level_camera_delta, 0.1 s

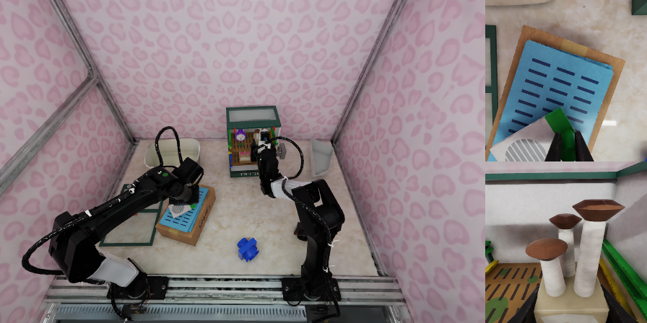R 81 660 670, -7 1 100, 100 1 7, 54. L -202 730 425, 0 94 35, 100 -2 5, 14. Camera 880, 0 77 64, 100 0 0

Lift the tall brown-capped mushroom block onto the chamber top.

R501491498501500500459 L498486497499500501486
